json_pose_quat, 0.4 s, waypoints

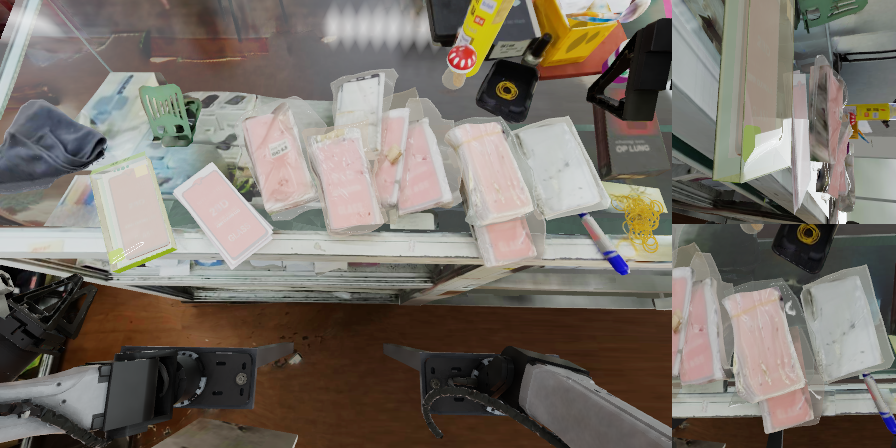R 273 -274 306, 47 0 -88, -2 -100 -1, 93. L 123 382 54, 83 -48 -27, 15 -27 95, 55. Camera 68 0 558, 30 1 -95, 2 -100 -1
{"right": {"position": [0.273, -0.274, 0.306], "rotation": [0.004, -0.970, 0.009, -0.244], "gripper": 0.093}, "left": {"position": [0.123, 0.382, 0.054], "rotation": [0.498, 0.720, 0.343, 0.342], "gripper": 0.055}}

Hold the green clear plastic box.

{"left": {"position": [0.125, 0.379, 0.015], "rotation": [0.582, 0.583, 0.401, 0.399]}}
